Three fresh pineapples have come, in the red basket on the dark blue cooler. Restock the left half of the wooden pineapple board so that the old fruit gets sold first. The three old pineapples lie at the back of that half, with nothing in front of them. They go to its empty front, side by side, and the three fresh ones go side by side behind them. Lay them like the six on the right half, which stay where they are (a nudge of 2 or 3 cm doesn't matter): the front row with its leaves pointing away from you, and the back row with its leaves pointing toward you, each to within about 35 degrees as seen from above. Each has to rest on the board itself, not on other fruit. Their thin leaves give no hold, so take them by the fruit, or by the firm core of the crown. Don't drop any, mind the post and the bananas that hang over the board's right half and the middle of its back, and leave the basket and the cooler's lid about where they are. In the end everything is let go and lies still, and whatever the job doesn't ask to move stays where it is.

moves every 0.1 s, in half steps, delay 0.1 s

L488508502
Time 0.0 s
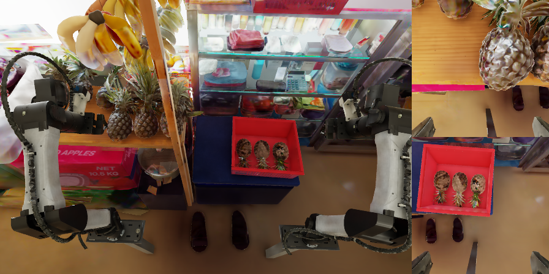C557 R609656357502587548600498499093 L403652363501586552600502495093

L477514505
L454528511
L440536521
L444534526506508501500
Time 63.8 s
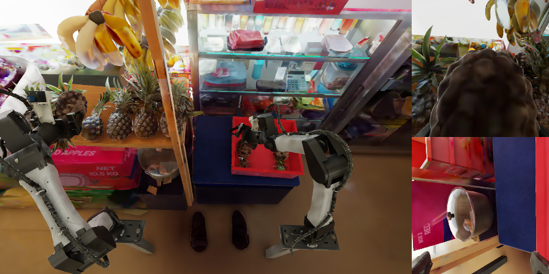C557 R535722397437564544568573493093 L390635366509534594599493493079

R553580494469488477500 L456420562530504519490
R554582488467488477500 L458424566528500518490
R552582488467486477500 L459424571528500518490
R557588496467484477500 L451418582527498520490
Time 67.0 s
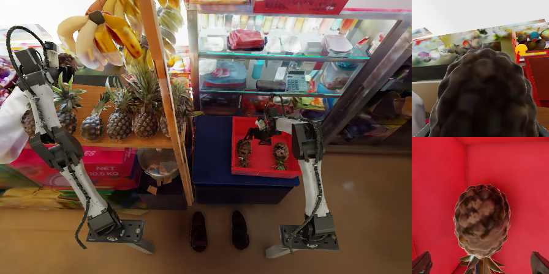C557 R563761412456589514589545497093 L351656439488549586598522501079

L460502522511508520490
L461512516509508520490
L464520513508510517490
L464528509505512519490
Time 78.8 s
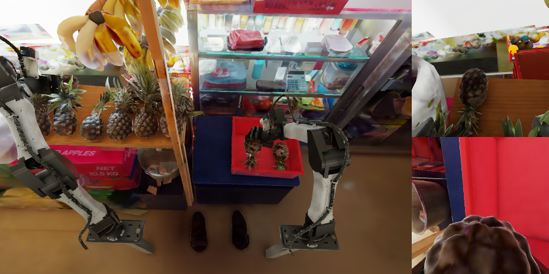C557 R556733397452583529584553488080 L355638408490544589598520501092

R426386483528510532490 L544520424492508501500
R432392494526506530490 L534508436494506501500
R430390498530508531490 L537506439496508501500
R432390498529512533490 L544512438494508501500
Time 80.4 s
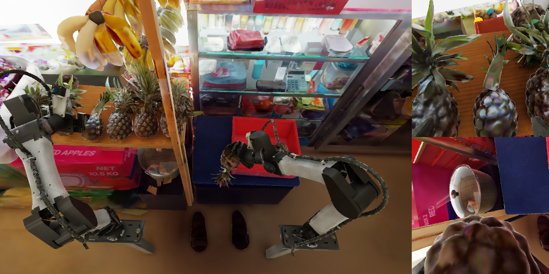C557 R526712367440565546566573483080 L384653377506558581598514483092

R427370487535518548490 L574524448488510500500
R434374492534514545490 L555518456490506501500
R432368494533516549490 L553514455492504501500
R432364494533520551490 L557516454490502499500
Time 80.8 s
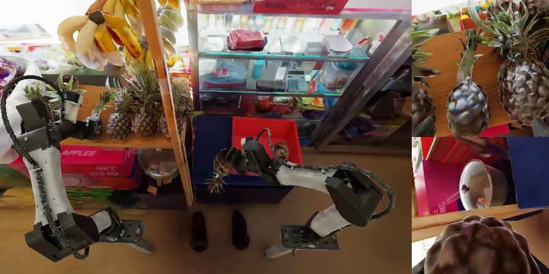C557 R517708359437559550561578483080 L396655371511560579596514475092

R427358487534522556490 L572520448488504498500
R438366495531516551490 L549512459490500499500
R454372509529514549490 L523510469492496499500
R454366509529518553490 L525512467490496499500
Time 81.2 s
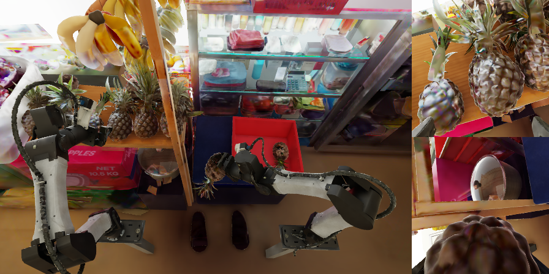C557 R510705352435554555555582485080 L406656366516562577594513469092

R442358497530520557490 L547516456488502498500
R442362495528516555490 L542512460492502499500
R433358486528514559490 L543508454492500499500
R451366505526516556490 L525510465492496499500
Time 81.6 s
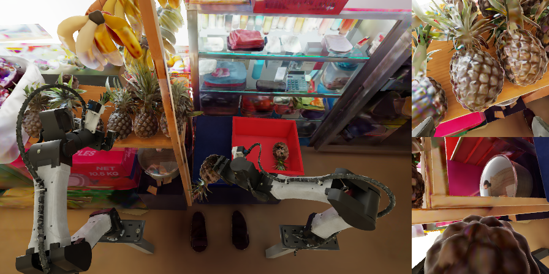C557 R505701348435548559550585486080 L413657362520564574593512465092

R441360501525520560490 L541514458490500499500
R426356493527520565490 L546514450488502498500
R434364498523518560490 L533512458490500499500
R428356495523518564490 L535510457490498499500
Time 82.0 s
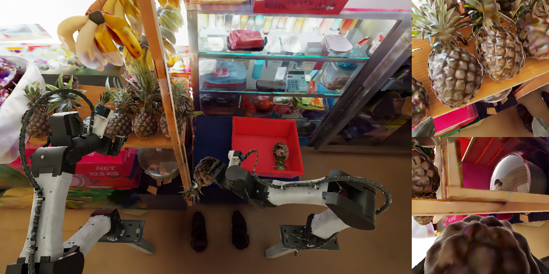C557 R497697343434540564543589490080 L424657355526566571590510458092

R450360509519518560490 L513510470492492501500
R459364516520518558490 L512508473494496501500
R449362504519518561490 L519510468494496499500
R432358492519520565490 L539510453492502499500
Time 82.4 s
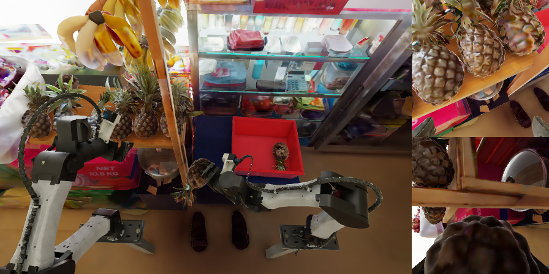C557 R493693342435533568537592492080 L427658352527567569590508457092

R438364493517516561490 L533508458494502499500
R437358489517516565490 L529508458492498499500
R459364502515516563490 L508506473494492499500
R463370507513518561490 L528510462492500499500
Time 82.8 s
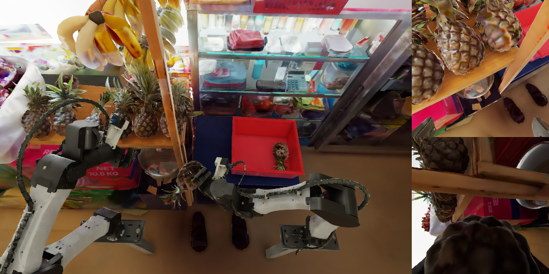C557 R485690337434526570531595495080 L436658346533568565586506450092

R469376503512516558490 L535508453494500499500
R466376499510514558490 L549506443494504497500
R472380500510512556490 L526504459
R479386503508510554490 L517504466496492497500
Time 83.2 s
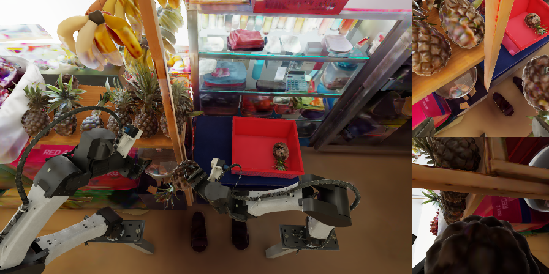C557 R480687337435520574526597497080 L448659336543570557579501439092

R489392506506508552490 L521504465496494497500
R491396509507508550490 L540504449496502497500
R491398507507508548490 L521502467
R489398506507506548490 L516502476498492500500
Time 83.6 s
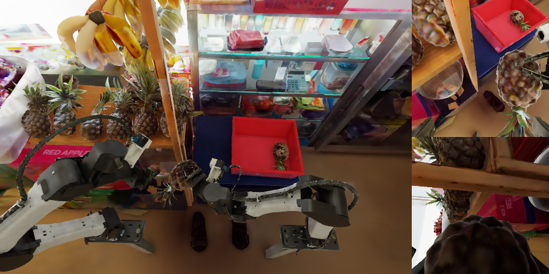C557 R480685337436518575523597497080 L456660328549571551574498433092

R489404504505506545490 L511498483500488498500
R491418503506502539490 L515494478500494498500
R496438499505500531490 L513492482503494496500
R498454500505500523490 L505490491503492496500
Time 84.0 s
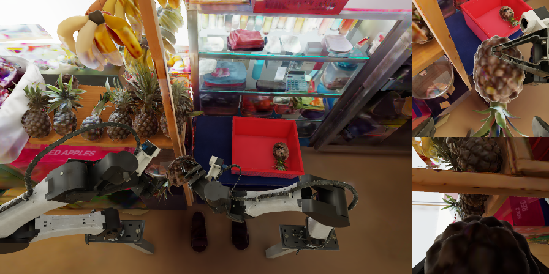C557 R479678338436510577512599498080 L460661323550572549573496431092

R498466498504500517490 L501488494505490497500
R498476498502498512490 L498488498505492497500
R498482498501498508490 L498488498504492499500
R498490498 L498488500504492499500
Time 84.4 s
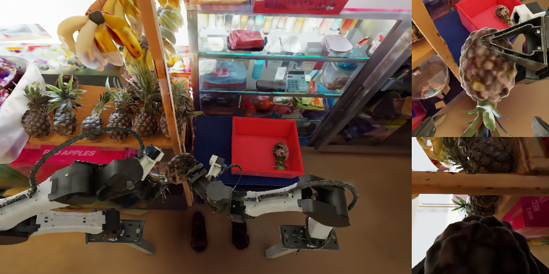C557 R479674338436504577504600499080 L463662320551572548572495431092

R498496498 L500488498506494499500
L498488500506494499500
L493486503506492499500
L491486509507492497500
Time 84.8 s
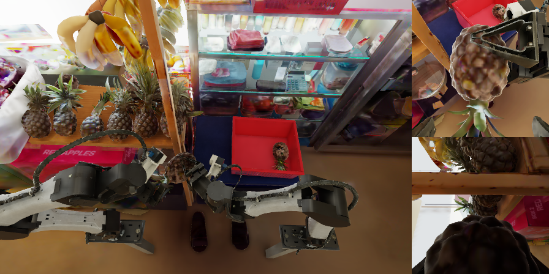C557 R479674338436503577504600499080 L465662318552572547571495430092

L488486510506492499500
L486486512506492499500
L486486510506492499500
L486486510506492499500
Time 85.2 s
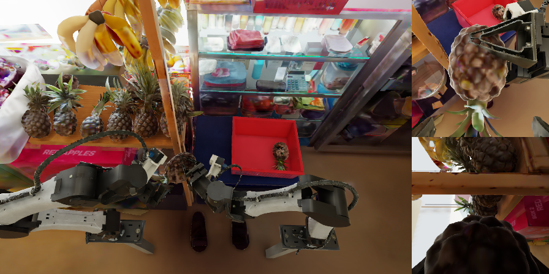C557 R479674338436503577504600499080 L465662318551571548572495431092

L489488508504494499500
L491492507
L493496503
L496498501
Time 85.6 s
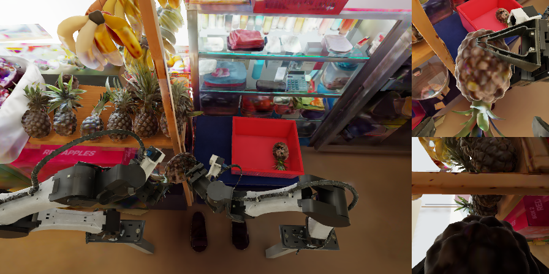C557 R479674338436503577504600499080 L464660319551570550573496432092

hold
hold
hold
hold
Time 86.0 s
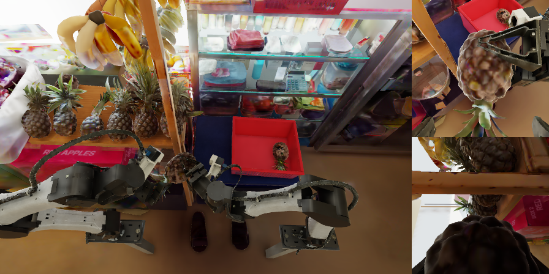C557 R479674338436503577504600499080 L464660319550570550573496432092

hold
R502496500
R502496500
R500496500 L509508505
R502496500 L517516511
R502496500 L533536523
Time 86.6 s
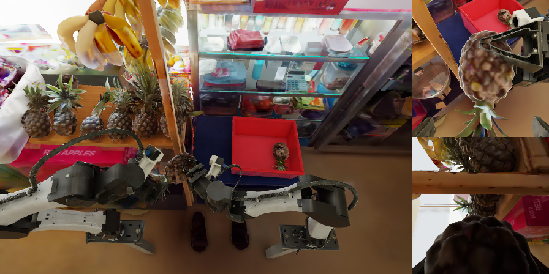C557 R479674338436504577504600499080 L463660320550570551574496433092

R502496500 L547552527
L549552525500506500500
L551542522500508498500
L548532519501508496500
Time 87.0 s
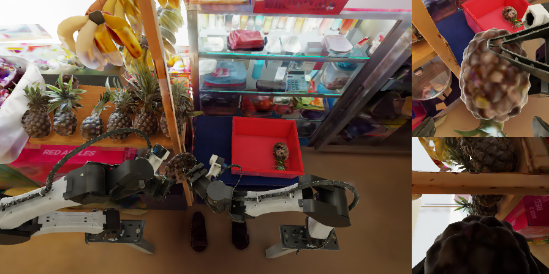C557 R479673338436503577504600499080 L467668325547571552576497435092

L542528516501508496500
L536526514501508496500
L531526511501508496500
L527524508500506498500
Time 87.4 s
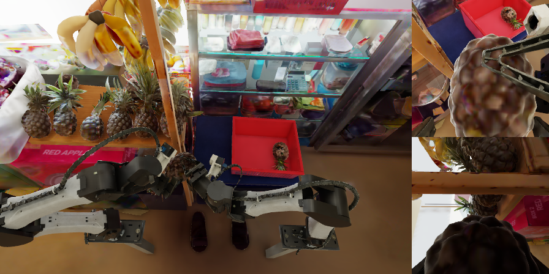C557 R479673338436503577504600499080 L471671328548571551575496434092

L525520506500506498500
L523520507
L521524509
L519524509
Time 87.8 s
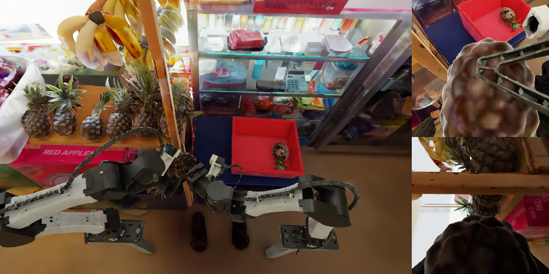C557 R479673338436503577504600499080 L473673329549571551575496433092

L516520504
L512518502
L510516499
L510514499
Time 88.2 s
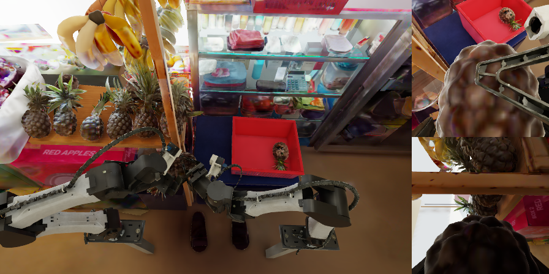C557 R479673338436503577504600499080 L474674330549571551574496433092

L510514499500504500460
L508514499500504500460
L506514503502502502460
L504512503502502502460
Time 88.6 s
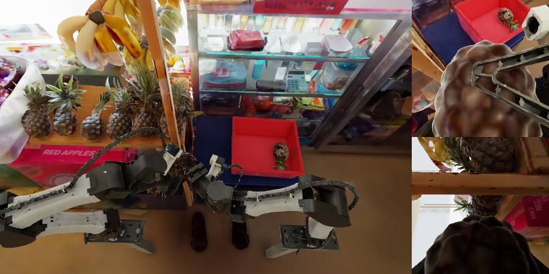C557 R479674338437504577504600499080 L475674330551570550574494433084

L504508501502502502460
L502504500
R498496500 L502504500
R498496500 L502504500
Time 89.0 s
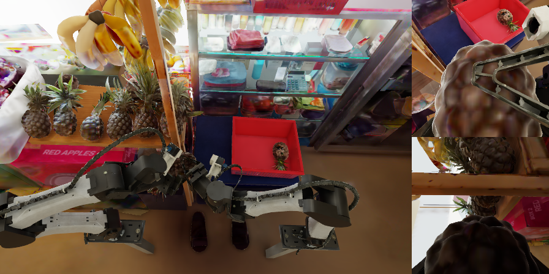C557 R479674338437504577505600499080 L475674330551570550574494433084

R498496500 L502504500
L502504500
R498496498 L502504500
R498496498 L500504500
R498498498 L500504498
R498496498 L500504498
R496496497 L500504498
R496498497
R496498497502498502514 L500504500
R496498497502498502514 L500504500
R498498498502498502512 L500504500
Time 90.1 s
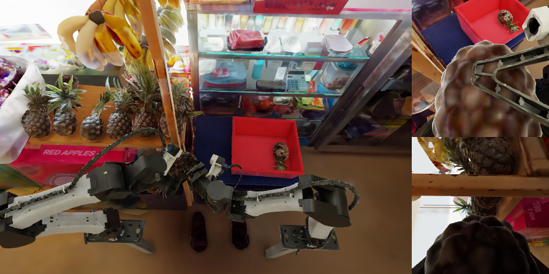C557 R479673338437503578503600499093 L475675330551570550573496432084

R498504498
R498504498
R498504498
R508504485
R518504474
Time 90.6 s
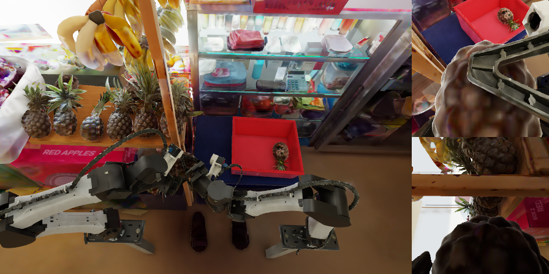C557 R479673338437502577503600499093 L475675330551570550573496431084

R541510458499498496500 L486494500
R561512446498500490500 L469490503
R553508457497502491500 L462490511504492501490
R552528490493504481500 L425488529507482505490
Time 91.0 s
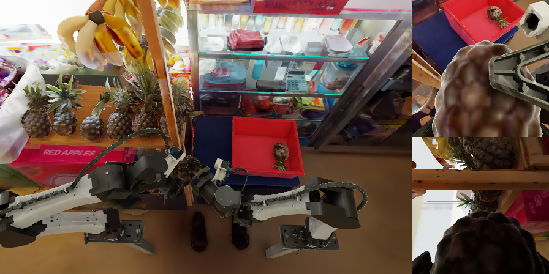C557 R485672331433501574501600499093 L477674327558569544568489428084

R553556524491508468500 L401490540507476509490
R561584539488508458500 L393488539505476507490
R560628556485508439500 L408464533509478495490
R544664547484510429500 L456442524513490482490
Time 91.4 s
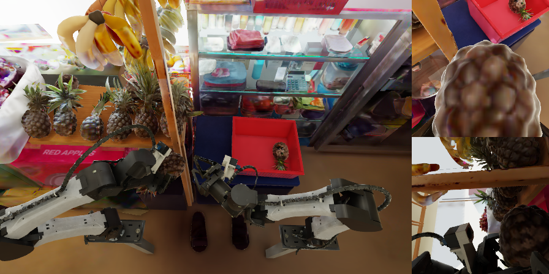C557 R491660332432493573489599499093 L460679333542576549579496439084

R528674530484508429500 L492438515515498478490
R522664515486508433500 L513444508515504480490
R522654513487510437500 L519446507513504480490
R522648515487512439500 L519446509515502480490
